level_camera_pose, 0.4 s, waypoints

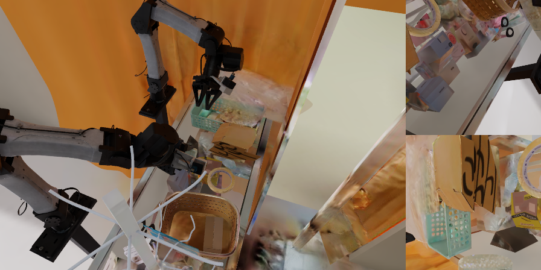R -41 632 459, 59 62 52, -26 75 -60, 32. L 3 627 662, -23 60 -76, -71 -64 -29, 45. Camera 820, 0 77 64, 100 0 0
R490658365559562552474575440032 L501657415477560424429436471045

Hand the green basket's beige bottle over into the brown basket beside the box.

R491661355548581533467552421020 L502662425472577443413455481045
